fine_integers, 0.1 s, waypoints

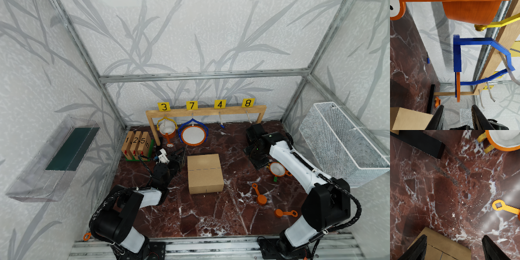R 352 -223 144, 23 -2 -97, -88 -42 -20, 63. L 400 123 176, 88 -47 -1, 1 -2 100, 33. Camera -54 50 869, 65 1 -76, -2 -100 -3
35241,-22290,14431,-25419,16223,-3070,6333,39994,12337,17632,14186,8445,8499,3323

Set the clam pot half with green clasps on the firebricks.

35522,-25161,12602,-23611,19389,-2100,6400,39982,12342,17626,14145,8424,8448,3434
